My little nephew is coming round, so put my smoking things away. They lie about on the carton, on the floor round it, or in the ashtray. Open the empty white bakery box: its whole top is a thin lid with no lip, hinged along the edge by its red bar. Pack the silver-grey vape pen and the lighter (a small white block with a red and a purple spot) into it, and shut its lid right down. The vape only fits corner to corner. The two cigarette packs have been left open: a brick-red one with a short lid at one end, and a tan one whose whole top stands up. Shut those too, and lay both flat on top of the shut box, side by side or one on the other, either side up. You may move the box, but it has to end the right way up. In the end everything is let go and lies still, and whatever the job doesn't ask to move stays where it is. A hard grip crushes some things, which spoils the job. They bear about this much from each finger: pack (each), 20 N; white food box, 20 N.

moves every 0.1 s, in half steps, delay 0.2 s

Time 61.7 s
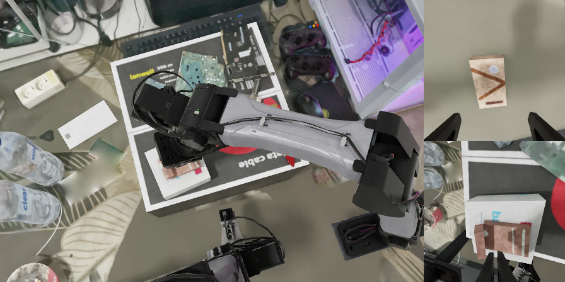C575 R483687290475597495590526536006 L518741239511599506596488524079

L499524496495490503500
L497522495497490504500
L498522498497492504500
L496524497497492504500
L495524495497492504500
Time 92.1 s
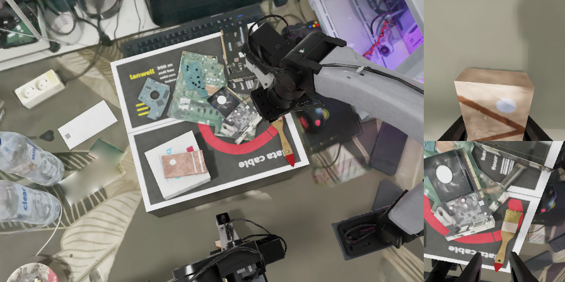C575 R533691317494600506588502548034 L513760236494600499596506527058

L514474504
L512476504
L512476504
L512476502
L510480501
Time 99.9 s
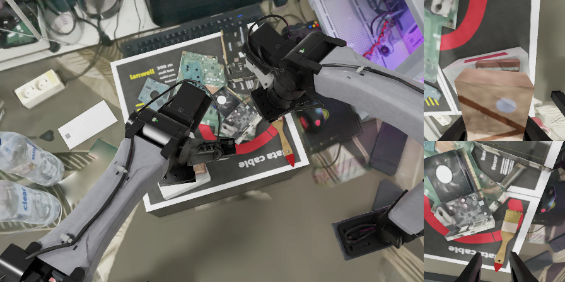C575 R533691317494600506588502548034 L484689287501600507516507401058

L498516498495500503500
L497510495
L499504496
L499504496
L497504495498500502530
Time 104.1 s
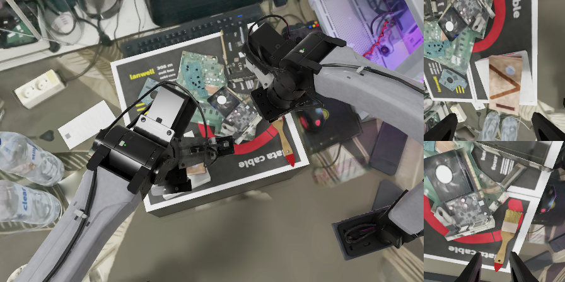C575 R533691317494600506588502548034 L484672288511596526515524404087

hold
hold
hold
hold
hold
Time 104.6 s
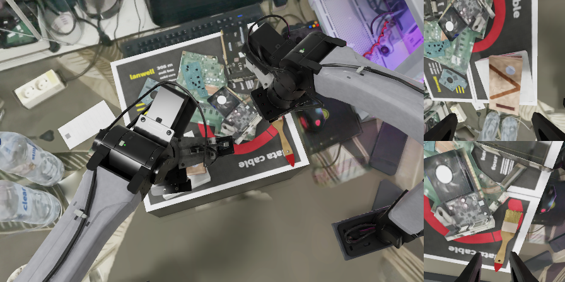C575 R533691317494600506588502548034 L484672288511596526515524404087

hold
hold
hold
hold
hold
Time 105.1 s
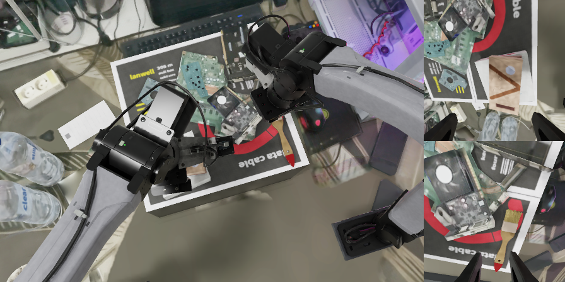C575 R533691317494600506588502548034 L484672288511596526515524404087

done
